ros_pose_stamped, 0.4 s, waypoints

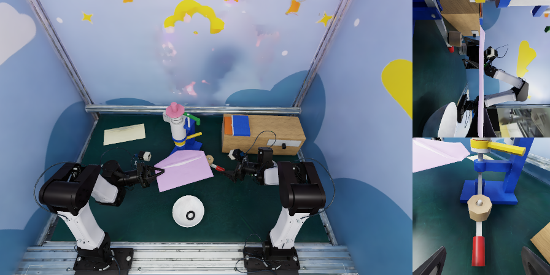R 364 -162 84, 40 85 -34, 91 -41 4, 88. L 289 116 146, 23 -97 -1, -1 -1 100, 2. Camera -131 -47 880, 63 -2 -77, -1 -100 2
right_pose: {position: {x: 0.3642, y: -0.1619, z: 0.0838}, orientation: {x: -0.679, y: -0.456, z: -0.492, w: 0.299}}
right_gripper: {position: 0.0883}
left_pose: {position: {x: 0.2891, y: 0.1161, z: 0.1462}, orientation: {x: 0.706, y: 0.077, z: 0.086, w: 0.699}}
left_gripper: {position: 0.0015}

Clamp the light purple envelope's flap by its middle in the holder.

right_pose: {position: {x: 0.3710, y: -0.1454, z: 0.0560}, orientation: {x: -0.686, y: -0.448, z: -0.484, w: 0.306}}
right_gripper: {position: 0.0888}
left_pose: {position: {x: 0.2900, y: 0.1159, z: 0.1457}, orientation: {x: 0.707, y: 0.079, z: 0.087, w: 0.698}}
left_gripper: {position: 0.0000}
